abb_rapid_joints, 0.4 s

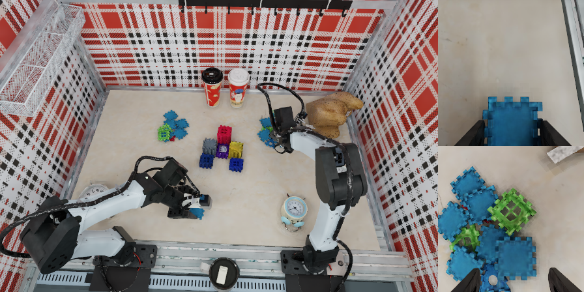R joints 13 109 69 -17 18 46, 457 -247 59, 57 -18 -80, -55 -81 -21, 62. L joints -41 70 34 -32 26 50, 141 84 64, -2 -56 -83, -99 10 -3, 49. Camera -169 -8 942, 54 2 -84, 4 -100 0
T_ROB_R: MoveAbsJ [13.3,109.0,68.7,-17.0,18.2,46.0], vmax, fine, tool0;
T_ROB_R: g_MoveTo 62.3;
T_ROB_L: MoveAbsJ [-40.7,69.8,34.2,-31.5,25.9,49.9], vmax, fine, tool0;
T_ROB_L: g_MoveTo 48.9;

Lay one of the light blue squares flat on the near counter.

T_ROB_R: MoveAbsJ [13.2,108.8,68.7,-17.0,18.0,45.8], vmax, fine, tool0;
T_ROB_R: g_MoveTo 63.2;
T_ROB_L: MoveAbsJ [-41.2,70.3,32.5,-30.9,25.2,49.4], vmax, fine, tool0;
T_ROB_L: g_MoveTo 36.5;
